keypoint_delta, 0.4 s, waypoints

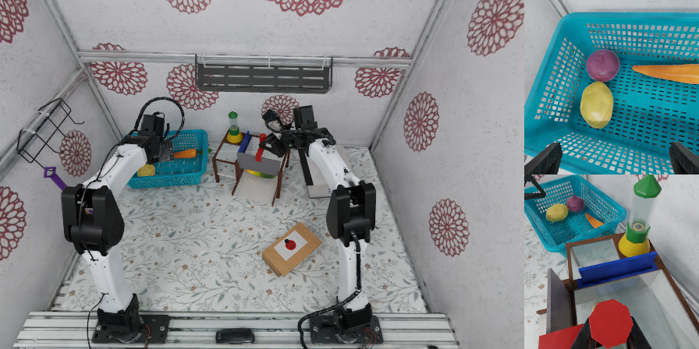R 19 649 684, -74 52 43, 50 0 87, 23. L -382 700 672, -35 73 59, 93 18 32, 87. Camera 881, 1 77 64, 100 -2 0

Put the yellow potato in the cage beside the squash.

R500500500509500516491500484 L436510541479526470483512443
